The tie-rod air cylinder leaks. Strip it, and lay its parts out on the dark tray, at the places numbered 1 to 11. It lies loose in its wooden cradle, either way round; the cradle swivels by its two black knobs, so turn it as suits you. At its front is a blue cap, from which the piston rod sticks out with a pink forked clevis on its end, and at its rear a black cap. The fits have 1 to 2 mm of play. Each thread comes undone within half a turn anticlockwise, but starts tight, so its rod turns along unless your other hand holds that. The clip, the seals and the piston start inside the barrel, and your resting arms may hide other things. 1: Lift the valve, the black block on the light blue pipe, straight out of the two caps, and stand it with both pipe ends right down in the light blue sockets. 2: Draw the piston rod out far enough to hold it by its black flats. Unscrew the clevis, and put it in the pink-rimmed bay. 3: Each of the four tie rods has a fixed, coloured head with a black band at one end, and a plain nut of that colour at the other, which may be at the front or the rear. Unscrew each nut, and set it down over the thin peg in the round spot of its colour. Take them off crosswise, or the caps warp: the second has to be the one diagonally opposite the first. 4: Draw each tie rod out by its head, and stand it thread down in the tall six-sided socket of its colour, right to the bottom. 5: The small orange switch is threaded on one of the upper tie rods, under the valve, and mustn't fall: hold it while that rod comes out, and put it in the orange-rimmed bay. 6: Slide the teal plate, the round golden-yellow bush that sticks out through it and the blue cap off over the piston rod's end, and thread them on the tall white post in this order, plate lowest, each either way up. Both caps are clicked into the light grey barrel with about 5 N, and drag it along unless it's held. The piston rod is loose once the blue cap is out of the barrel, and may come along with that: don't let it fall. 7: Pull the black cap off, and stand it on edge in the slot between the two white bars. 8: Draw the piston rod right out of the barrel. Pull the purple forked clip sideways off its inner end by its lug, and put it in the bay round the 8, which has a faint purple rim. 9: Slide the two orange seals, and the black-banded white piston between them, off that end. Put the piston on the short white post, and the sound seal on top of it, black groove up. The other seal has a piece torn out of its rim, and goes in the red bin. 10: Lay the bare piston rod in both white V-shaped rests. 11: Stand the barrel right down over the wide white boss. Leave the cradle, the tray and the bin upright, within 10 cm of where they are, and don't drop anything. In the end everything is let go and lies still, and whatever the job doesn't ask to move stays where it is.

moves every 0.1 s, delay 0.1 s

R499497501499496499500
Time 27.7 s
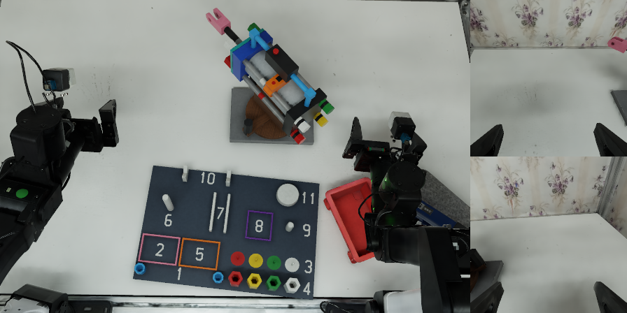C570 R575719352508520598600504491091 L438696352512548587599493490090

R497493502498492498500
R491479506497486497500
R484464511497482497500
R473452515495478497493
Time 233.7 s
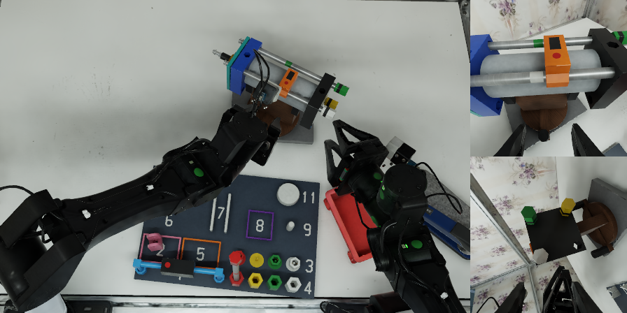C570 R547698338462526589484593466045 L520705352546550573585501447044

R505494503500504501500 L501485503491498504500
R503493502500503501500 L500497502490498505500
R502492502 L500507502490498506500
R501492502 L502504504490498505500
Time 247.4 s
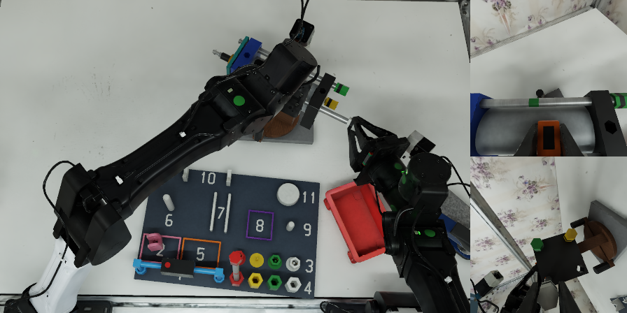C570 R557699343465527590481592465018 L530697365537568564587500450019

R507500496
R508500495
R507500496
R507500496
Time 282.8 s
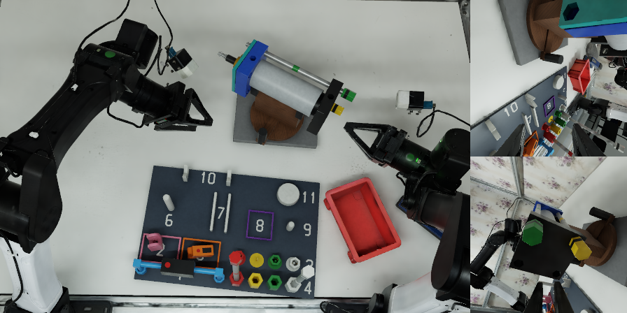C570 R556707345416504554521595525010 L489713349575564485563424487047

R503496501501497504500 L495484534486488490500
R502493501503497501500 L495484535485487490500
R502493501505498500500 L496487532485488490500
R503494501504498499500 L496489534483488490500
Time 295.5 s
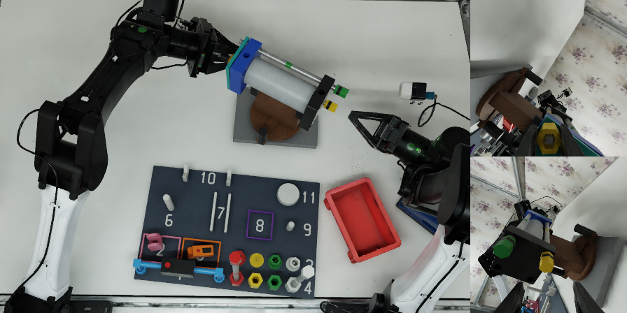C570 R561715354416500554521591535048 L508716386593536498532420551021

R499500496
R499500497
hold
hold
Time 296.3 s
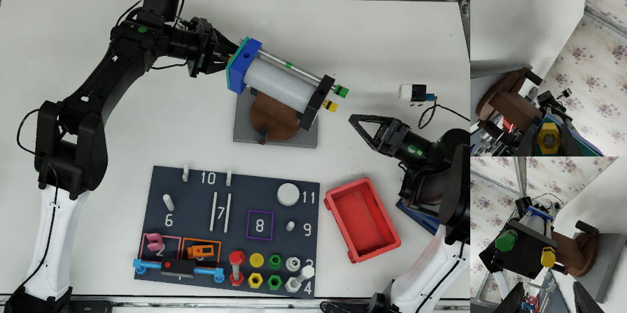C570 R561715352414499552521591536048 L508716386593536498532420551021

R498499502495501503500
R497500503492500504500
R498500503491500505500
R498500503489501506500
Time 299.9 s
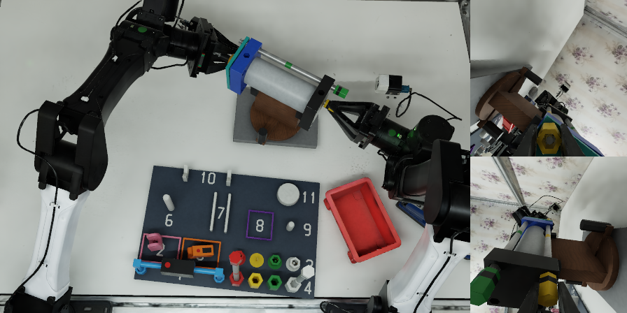C570 R551714359415500552507599512017 L508716386593536498532420551021

hold
hold
hold
hold
hold
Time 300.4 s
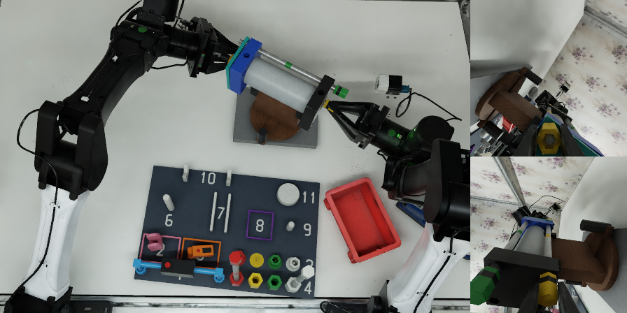C570 R551715359415500552507599513017 L508716386593536498532420551021

R500501500519500489490
R500500500538500478490 L499500500
R500500500554500469490
R500501500563501464490
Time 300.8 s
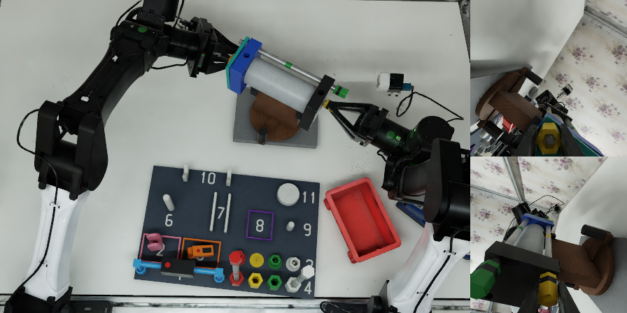C570 R551714359415499553514596524017 L508716386593536498532420551021

R500501500567501462490 L498500501
R500501500569501461490
R500501500570501460490
R500501500570501460490
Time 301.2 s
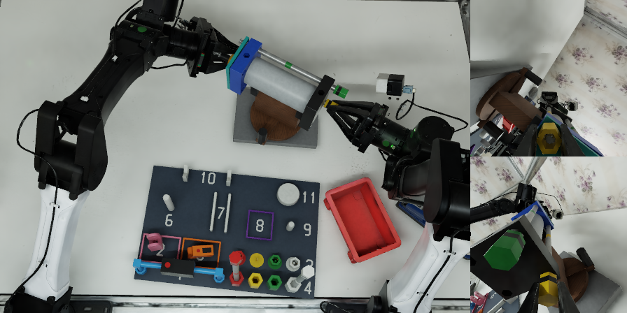C570 R551715358415499553546547575017 L508716386593536498532420551021

R500501500570501460490 L498500500
R500501500570501460490
R500501500570501460490 L498500500
R501501500570501460490
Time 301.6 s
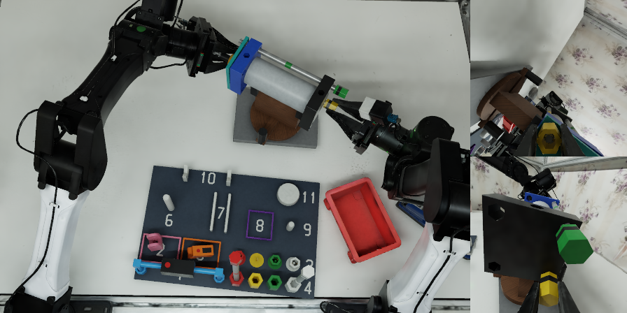C570 R550715358415499552551472582017 L508716386593536498532420551021

R501502501570501460490 L499500500
R501502501569501461490 L499501500
R501502501569501461490
R501501501569502461490
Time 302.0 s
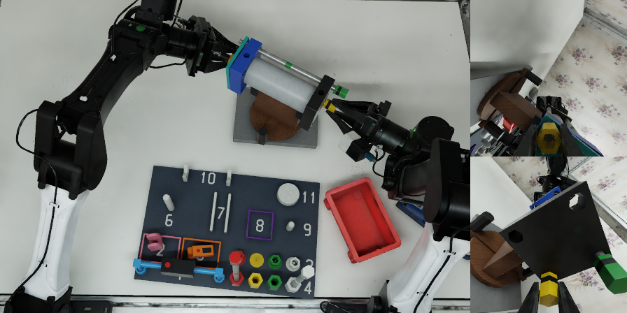C570 R551716358415498552526413541017 L507716387593537498532420551021

R501501501569502461490
R501501501569502461490
R501501501550501471490
R501501501531501482490
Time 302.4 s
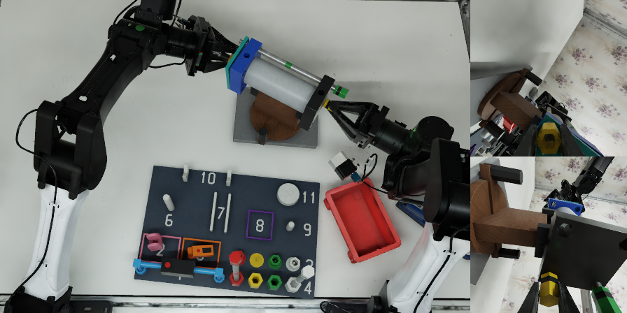C570 R551716359414498552489403479017 L507716387593536498532420551021

R501501501516501491490
R501501501507501495490
R501501501503501498490
L498500501
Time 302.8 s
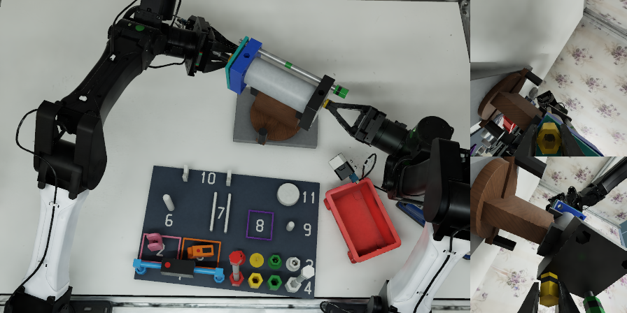C570 R551716359414498552478411461017 L507716387593536498532420551021

L495500503
L494500504
L491500505
L490500506
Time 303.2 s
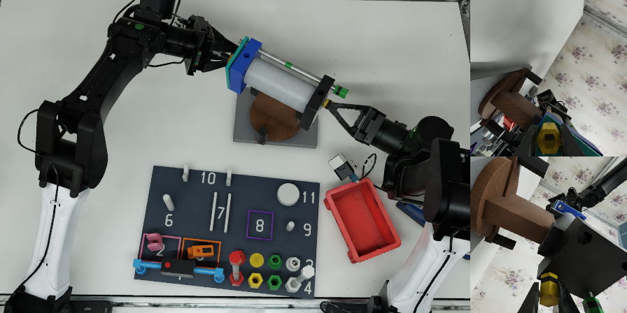C570 R551716359414499552477412459017 L507716387593535497532420551021

L490500506
L491500506
L491500506501498502490
L491500505501497502490
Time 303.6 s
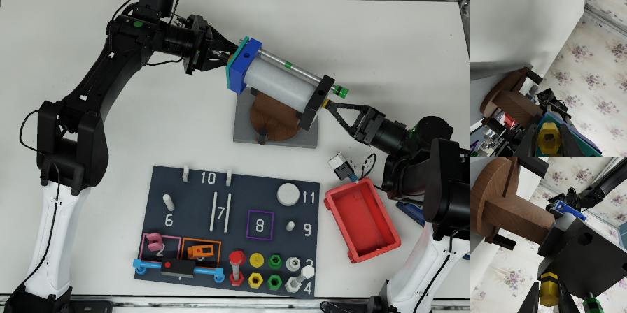C570 R551716359414499552477411460017 L506716387594535495532420551021

L491500506501497502490
L491500506501497502490
L491500506501497502490
L492500505501497502490
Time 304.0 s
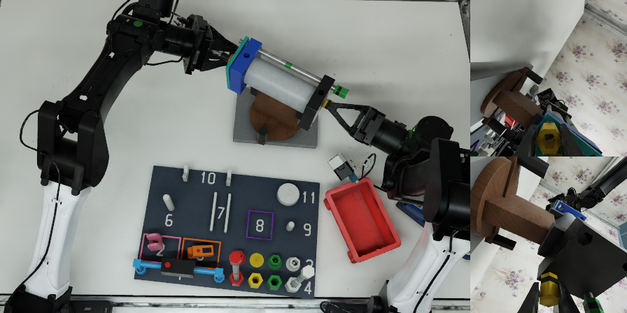C570 R551716359414499552477411460017 L506716387594535495532420550021

L492500505501497502490
L493500505501497501490
L497500502
L507496496
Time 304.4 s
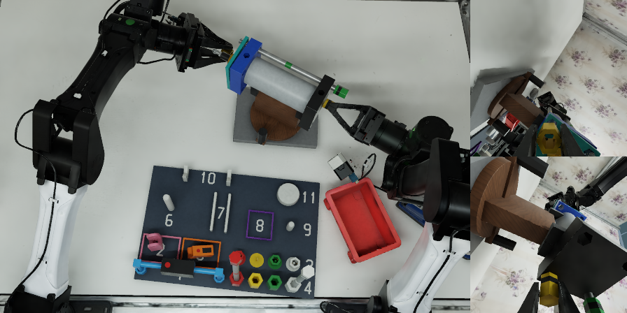C570 R551716359414499552477411460017 L501718390593537499531421553021

L512490495503502499490
L513487495503503499490
L509488497502502499490
L503488499
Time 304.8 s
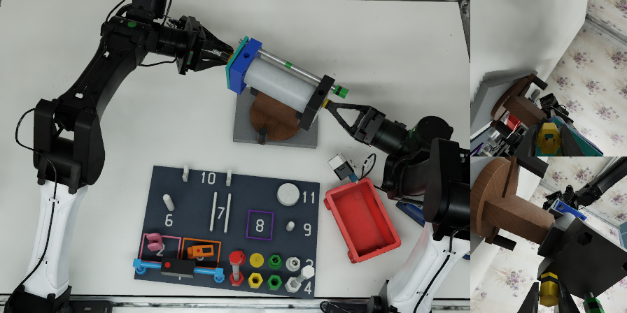C570 R551716359414499552477411460017 L503719389593537498533421552021

L499489501
L499491501
L499491501
L499493500
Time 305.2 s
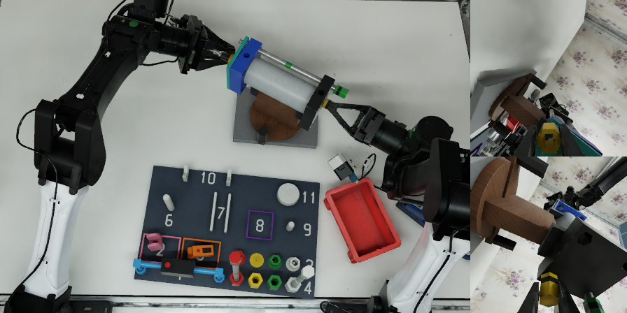C570 R551716359414499552477411460017 L503718389593537499533421551021

L499496499
hold
L500505498
L500506499
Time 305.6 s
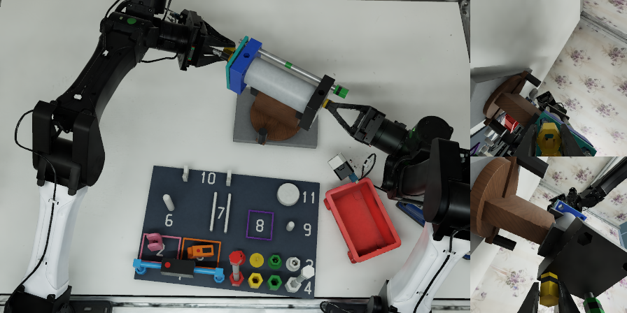C570 R551716359414499552477411460017 L503715389593537499532419550021

L500506499
L500506499
L500506500
L500506500
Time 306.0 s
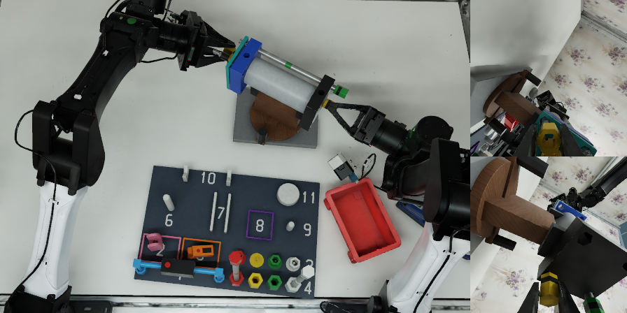C570 R551716359414499552478411460017 L503714389593536499532420550021

R500500500500500499520 L495506503500499501490
R500500500500500499520 L491506505
R509500494499500500517 L487506508500498502490
R517497486500497501500 L483505510501497502490
R523495480499496502500 L481507512501497502490
